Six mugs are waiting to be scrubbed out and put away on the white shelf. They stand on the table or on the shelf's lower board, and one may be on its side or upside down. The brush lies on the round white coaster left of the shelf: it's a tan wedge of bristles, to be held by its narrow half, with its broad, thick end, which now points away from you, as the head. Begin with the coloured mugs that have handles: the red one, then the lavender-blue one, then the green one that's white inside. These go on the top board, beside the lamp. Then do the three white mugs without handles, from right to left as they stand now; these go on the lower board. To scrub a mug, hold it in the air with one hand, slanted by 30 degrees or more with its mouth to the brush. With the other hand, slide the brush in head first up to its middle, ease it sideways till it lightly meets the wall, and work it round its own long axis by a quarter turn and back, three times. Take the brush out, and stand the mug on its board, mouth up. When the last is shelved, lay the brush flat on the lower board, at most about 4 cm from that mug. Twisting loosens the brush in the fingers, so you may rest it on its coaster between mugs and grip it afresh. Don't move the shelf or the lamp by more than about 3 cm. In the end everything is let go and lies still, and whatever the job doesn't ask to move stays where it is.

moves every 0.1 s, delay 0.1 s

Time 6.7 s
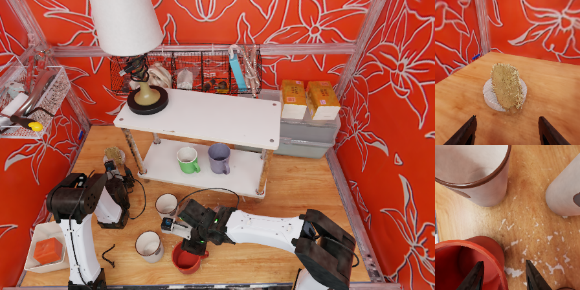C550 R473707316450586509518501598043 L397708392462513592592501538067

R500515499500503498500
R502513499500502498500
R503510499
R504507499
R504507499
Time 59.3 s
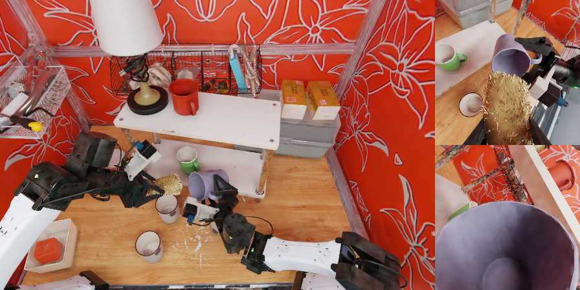C550 R495663344464500593544412516078 L464642329567568530557479420042

R503491496
R502495498
hold
hold
hold
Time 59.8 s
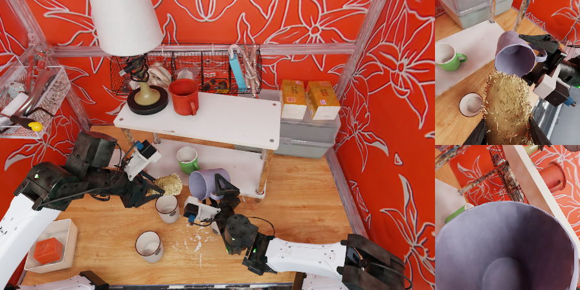C550 R496660343465497594546412515078 L464642329567568530557479420042

L514505502500499500490
L528510504501498500490
L526510505501497500490
L526510515502495499490
L525508522504493499490
L527510525504494498490
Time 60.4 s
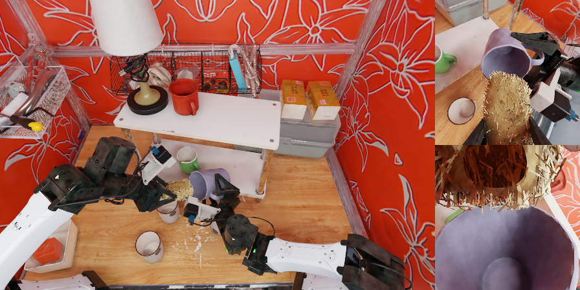C550 R496660343465497594546412515078 L473648329566569528557478420041

L528511524503496498490
L524509525503496498490
L523506523504497498490
L520505519504498498490
L516505516504498498490
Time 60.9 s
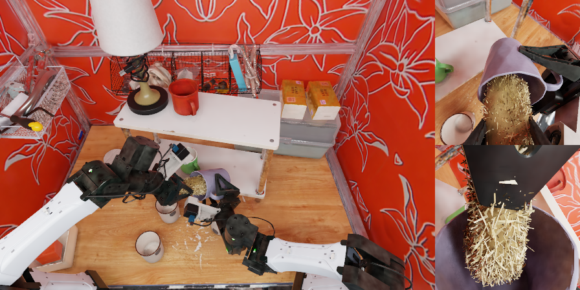C550 R496660343465497594546412515078 L483654336565570529558479421041

L507507513503498498490
L501509510503498498490
L498509508502498499490
L495508506
R500497500 L492506506502497500490
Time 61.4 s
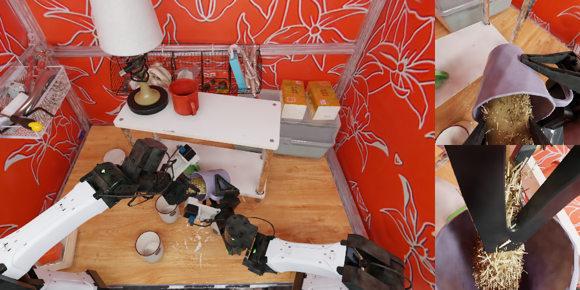C550 R496661343465499593545412516078 L485657338568568529556478420041

R500497500 L491505506502497500490
R500497500 L492504505485486494490
R500497500 L492503504467475487490
R500497500 L493503503451464480490
R500497500 L494504502441459477490
